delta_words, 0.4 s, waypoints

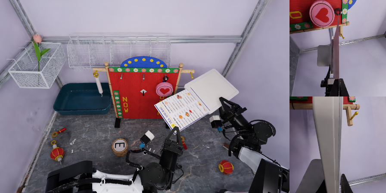R 347 512 437, -49 -22 84, 13 -97 -18, 14. L 126 509 286, 32 -22 92, 3 -97 -24, 1. Camera 817, 1 75 67, 100 -2 0

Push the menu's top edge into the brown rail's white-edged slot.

R right 15 up 1 away 10 tipnear 1 cw 1 tipleft 2 close 14 L left 19 up 7 near 8 ccw 1 close 1
